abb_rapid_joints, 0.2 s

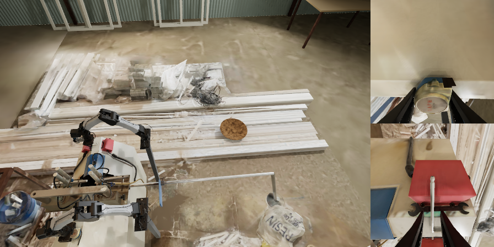R joints 4 131 100 -52 1 4, 467 -281 14, 14 -1 -99, -1 -100 1, 31. L joints 10 135 107 -64 -1 11, 438 394 8, -3 2 -100, -2 -100 -2, 59. Camera -273 641 1414, -5 -61 -79, -100 9 0
T_ROB_R: MoveAbsJ [3.8,130.6,100.5,-52.0,1.2,3.9], vmax, fine, tool0;
T_ROB_R: g_MoveTo 31.5;
T_ROB_L: MoveAbsJ [10.3,135.2,107.3,-63.6,-1.3,11.0], vmax, fine, tool0;
T_ROB_L: g_MoveTo 59.4;

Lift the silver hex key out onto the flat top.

T_ROB_R: MoveAbsJ [3.8,130.4,99.8,-50.8,1.2,4.1], vmax, fine, tool0;
T_ROB_R: g_MoveTo 31.2;
T_ROB_L: MoveAbsJ [10.3,135.0,105.2,-61.6,-1.3,11.0], vmax, fine, tool0;
T_ROB_L: g_MoveTo 53.0;
